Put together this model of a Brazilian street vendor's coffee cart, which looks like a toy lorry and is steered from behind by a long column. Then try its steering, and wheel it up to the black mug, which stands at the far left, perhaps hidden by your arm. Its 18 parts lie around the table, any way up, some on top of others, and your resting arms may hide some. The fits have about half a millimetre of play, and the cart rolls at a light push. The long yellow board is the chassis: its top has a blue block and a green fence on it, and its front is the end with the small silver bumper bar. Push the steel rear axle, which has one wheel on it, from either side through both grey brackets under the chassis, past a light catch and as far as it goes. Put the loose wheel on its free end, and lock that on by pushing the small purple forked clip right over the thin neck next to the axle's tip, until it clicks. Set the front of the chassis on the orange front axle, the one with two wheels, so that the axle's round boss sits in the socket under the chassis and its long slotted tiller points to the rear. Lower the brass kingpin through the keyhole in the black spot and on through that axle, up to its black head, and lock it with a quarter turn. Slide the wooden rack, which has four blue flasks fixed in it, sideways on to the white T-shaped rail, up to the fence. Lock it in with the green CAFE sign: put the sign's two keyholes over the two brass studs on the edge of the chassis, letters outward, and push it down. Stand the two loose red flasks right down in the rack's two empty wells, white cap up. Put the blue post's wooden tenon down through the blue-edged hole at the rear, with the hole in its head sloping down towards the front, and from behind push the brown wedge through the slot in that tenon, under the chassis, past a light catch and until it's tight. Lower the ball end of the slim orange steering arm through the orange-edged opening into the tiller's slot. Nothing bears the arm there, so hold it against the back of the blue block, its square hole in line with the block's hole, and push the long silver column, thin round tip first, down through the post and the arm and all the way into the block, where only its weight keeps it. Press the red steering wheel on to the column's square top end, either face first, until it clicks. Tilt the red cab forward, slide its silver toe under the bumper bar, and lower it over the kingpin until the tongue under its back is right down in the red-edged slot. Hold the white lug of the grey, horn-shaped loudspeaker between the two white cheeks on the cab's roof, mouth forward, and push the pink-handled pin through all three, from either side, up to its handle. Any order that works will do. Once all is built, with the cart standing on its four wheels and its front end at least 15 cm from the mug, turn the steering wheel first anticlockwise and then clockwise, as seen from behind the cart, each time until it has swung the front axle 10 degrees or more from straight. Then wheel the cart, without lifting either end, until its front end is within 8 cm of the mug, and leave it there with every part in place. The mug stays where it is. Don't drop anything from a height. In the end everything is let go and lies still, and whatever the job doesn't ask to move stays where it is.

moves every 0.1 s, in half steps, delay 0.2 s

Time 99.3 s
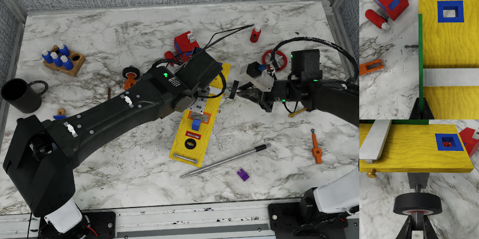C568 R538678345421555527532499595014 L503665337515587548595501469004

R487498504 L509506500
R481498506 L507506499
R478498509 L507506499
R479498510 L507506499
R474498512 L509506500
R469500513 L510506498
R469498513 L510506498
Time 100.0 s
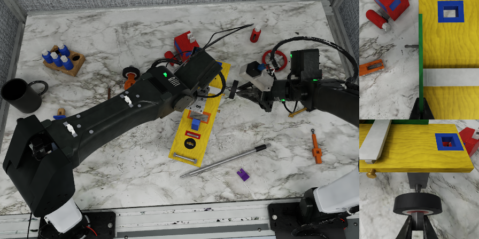C568 R538678345421555527532499595014 L503665337515587548595501469004

R500500500500500500490 L511506496
R500500500 L513506496
L516506495
R495500497 L513506496
R495500497 L513506497
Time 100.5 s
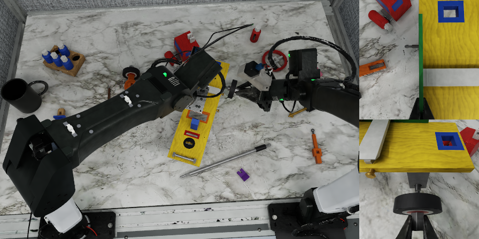C568 R538678346422556527532498595014 L502665337514587548595502470004

R494500499 L513504497
R494498499 L511504496
R494498499 L509504496
R494498499 L506504496
R499500497 L505502498
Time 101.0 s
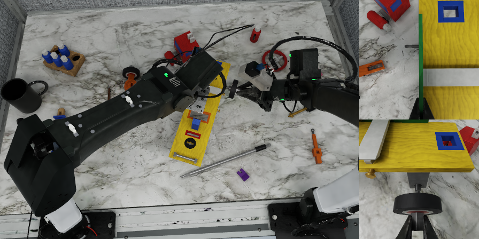C568 R538678346422556528532498595014 L503665337514586548595502470004

R504500496 L505502498
R505500494 L505504498
R504500496 L505502498
R502498496
R500498496
R499496497
R499496497
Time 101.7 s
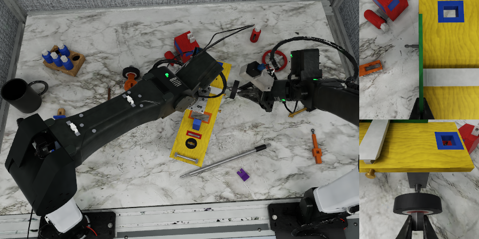C568 R539678345422556528533499594014 L504666337515587547595500469004

R499498497
R499498497
R499498497
R497498496
R497498496
R497498496
R496498498
R496498498
R496496498
R496498498
R496498498
R498496499
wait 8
R496498500497498501490
R496500500
R495500502496498503490
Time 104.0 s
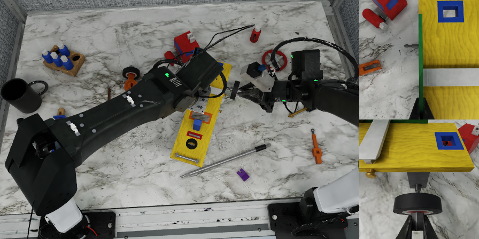C568 R539679345422556527533499594014 L504666337515587547595500469004

R495498506
R495498506496496503490
R494498508495496502490
R488498510496496503490
R481500511
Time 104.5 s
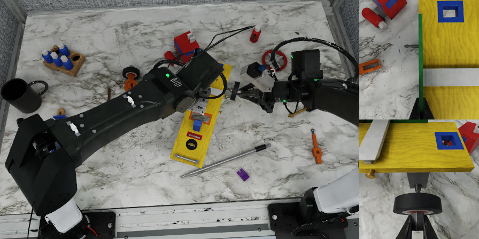C568 R539678345422557526532501595014 L504666336515587547595500469004

R477504511
R471504513
R471502513
R469502513
R468500515 L504502500
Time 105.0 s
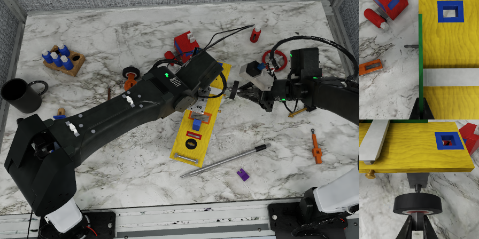C568 R538678345422557526532501595014 L503665337514587547595501470004

R471500514 L506502501
R468500515 L511502501
R468502515 L513504500
R468502515 L515506501
R467502517 L518506500501502494497
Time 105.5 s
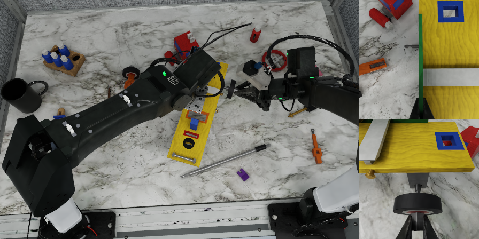C568 R536678346421556525531501595014 L501665337513587547596502471004

R464500518 L521506502501502494497
R466500519 L522506500502504492497
R463500520 L527506500502504492497
R463498520 L530508499500504491497
R464500518 L531510500501504489497
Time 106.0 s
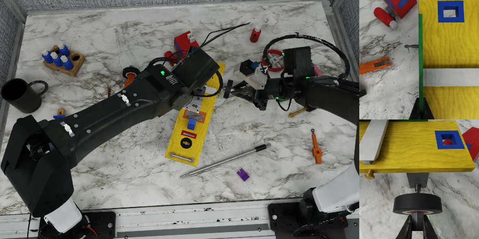C568 R534679346421556524530502595014 L499664337510587548596504471004

R462498519 L534510499499504488497
R460498522 L537508498499506488497
R461496521 L538508499500506487497
R458494522 L541508498500506487497
R458492522 L543508499501506485497
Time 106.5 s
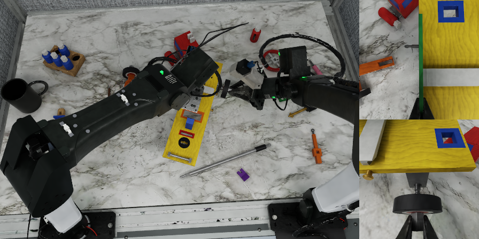C568 R532680347421557524530502595014 L498664337508587548596507472004

R458492522 L544508497499506484497
R455490522 L547508496499506484497
R500500500500500500490 L548508497500506482497
R500500500 L551508496500508482497
L553506497500508482497
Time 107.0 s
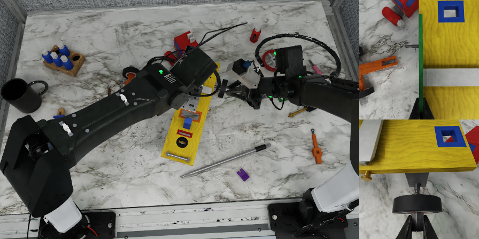C568 R531680347422557524531503595014 L497664338506587548596508473004

L544508497499506484497
R497504501 L532508503500504487497
R496504500 L528506503499502488497
R495502502 L525504504499502488497
R495502502 L525502504499502488497
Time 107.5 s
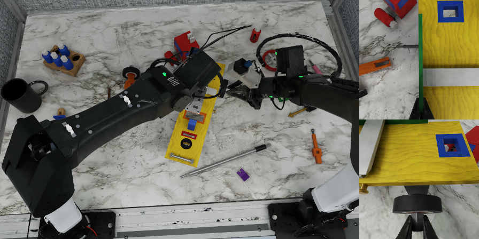C568 R531680347421557523531504595014 L500665337510587548595505471004

R495502502 L524502501499502488497
R502502501500500496490 L523502503499502488497
R506500501 L523502503499502488497
R513500502499502493490 L523502503499502488497
R510498503501502494490 L521500504501502489497
R511494505502502492490 L518496504502500492497
R512492508504500491490 L513496504502500492497
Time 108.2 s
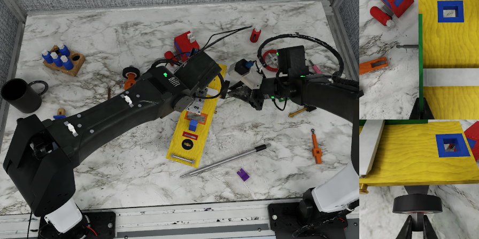C568 R533680346422558523532505595014 L501666337512587547595503470004

R513490509504500491490 L511494505503500495497
R509492509504500491490 L508494506
R504496506504500493490 L504496504
R500498504503500495490 L501496503
R499500506
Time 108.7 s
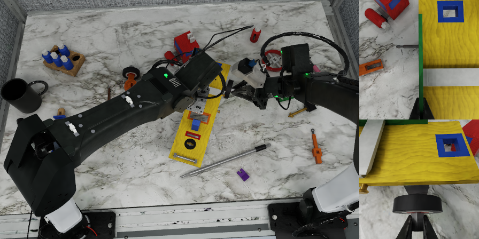C568 R535679346424560523532504595014 L503666337515587547595501469004

R499500506 L499496502
R499500506 L499496502
R499500506 L499496502
R499500506 L499496502
R500502504 L501496503
R501506503499502497490 L499496502
R502506501499502497517
R500506500499502497517 L499496502
R502506501499502497514 L499496502
R503510504 L496496498
R504514504498504495500 L496496496
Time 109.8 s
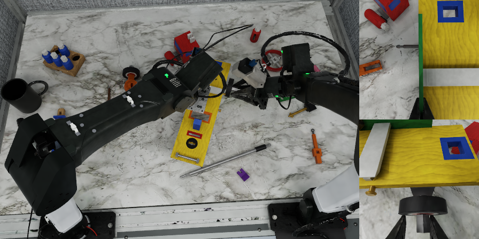C568 R535678346423559523531504595029 L504666338515586548596500471004

R504514504498504495500 L497496496
R523498498498504495500 L497496496
R542484492498504495500 L497496496
R563468486498504495500 L497496496
R572456485500504496500 L491496500
R584464502497512487540 L481498502501496507497
R595480516493520479540 L477500502500496509497
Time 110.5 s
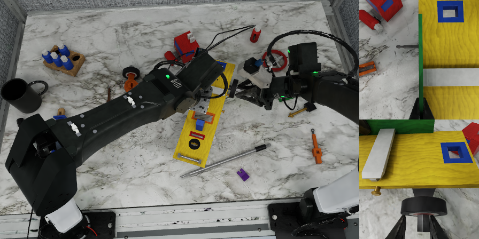C568 R540673344422558523531504595030 L507666337520586547595496468004

R589500520487524476526 L478500500500496509497
R595514525484528470505 L480500499498496508497
R604526529480530463500 L482500500499498506497
R603530531481530462500 L487500500
R611540533478532460500 L491500500
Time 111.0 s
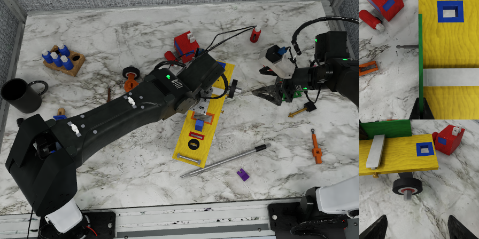C568 R552666348428562530540504591073 L505666337517586548595499469004

R615552526472534457500 L494500499
R609552523471532459500
R615550521472532457500
R620550519470534458500
R614550514470532461500
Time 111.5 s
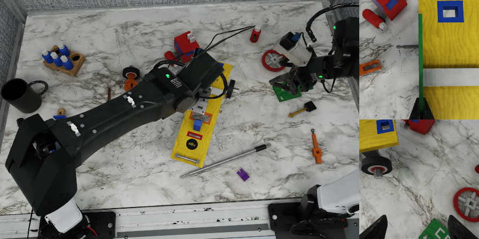C568 R565667354441573534552503585073 L504666337515587548595500469004

R620552511467532459500
R623556505465534458500
R616552504469530460500
R613556498468530462500
R604554494469528464500
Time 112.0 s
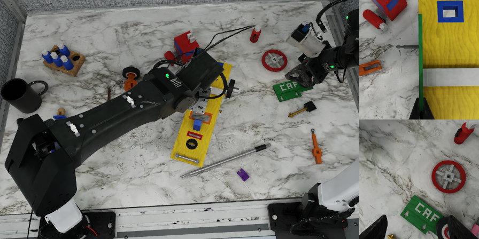C568 R581670360460585533565502576073 L504665337516586548595500469004

R599554494470526465500 L500504500
R589550491473522469500
R579548490476520472500
R570548490478518476500
R563548489479516479500
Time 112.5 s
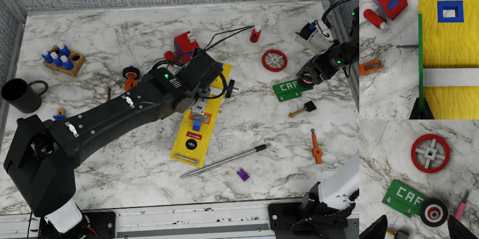C568 R590675362472592528572501570073 L504665337515587548595500469004

R561546490481514479500
R560542492483514480500
R558542491484514479500
R559542494484514479500
R555538492486512479500
